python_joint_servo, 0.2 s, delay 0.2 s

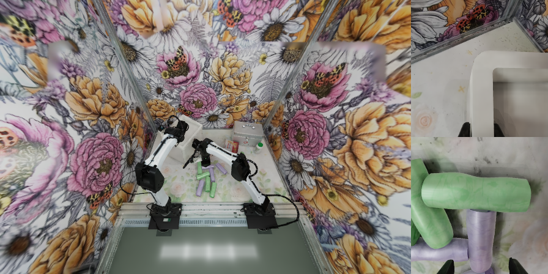R joints 50 137 128 -81 0 -47, 298 49 86, -1 -1 -100, 99 12 -1, 50. L joints -17 98 97 -69 -44 -71, 387 310 263, 44 59 -68, 86 -50 12, 17. Camera -128 55 901, 65 -1 -76, -1 -100 1
right.servo_j([0.866, 2.393, 2.230, -1.417, -0.006, -0.827])
right.gripper.move(0.050)
left.servo_j([-0.295, 1.705, 1.688, -1.208, -0.775, -1.242])
left.gripper.move(0.017)

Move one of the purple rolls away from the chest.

right.servo_j([0.861, 2.382, 2.215, -1.417, -0.010, -0.820])
right.gripper.move(0.051)
left.gripper.move(0.003)
